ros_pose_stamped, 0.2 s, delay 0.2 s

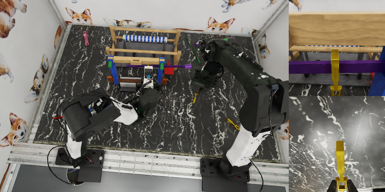R 316 -182 103, -22 11 -97, -30 -95 -4, 13. L 372 46 136, 99 7 -8, 7 -100 0, 13. Camera -33 35 801, 40 3 -92, 8 -100 1
right_pose: {position: {x: 0.3161, y: -0.1824, z: 0.1025}, orientation: {x: -0.981, y: 0.151, z: 0.116, w: 0.039}}
right_gripper: {position: 0.0125}
left_pose: {position: {x: 0.3722, y: 0.0462, z: 0.1360}, orientation: {x: -0.734, y: -0.024, z: -0.678, w: 0.022}}
left_gripper: {position: 0.0126}

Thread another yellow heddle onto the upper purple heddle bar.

right_pose: {position: {x: 0.3311, y: -0.1904, z: 0.1187}, orientation: {x: -0.985, y: 0.148, z: 0.091, w: 0.016}}
right_gripper: {position: 0.0000}
left_pose: {position: {x: 0.3733, y: 0.0329, z: 0.1323}, orientation: {x: -0.737, y: -0.023, z: -0.675, w: 0.029}}
left_gripper: {position: 0.0000}
